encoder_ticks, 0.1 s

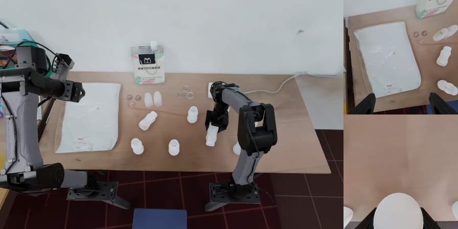R joints 10 108 76 -68 -7 21, 285 -234 61, -21 9 -97, -20 -98 -5, 53. L joints 8 80 107 -86 8 16, 290 331 349, 52 -5 -85, -16 -99 -4, 76. Camera -134 -46 914, 51 1 -86, 2 -100 -1
2161,3275,2908,1273,1971,2283,53,2144,2956,3269,1067,2139,2231,76

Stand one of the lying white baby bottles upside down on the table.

2064,3203,2969,1306,1914,2192,48,1975,2967,3189,1165,2118,2149,69
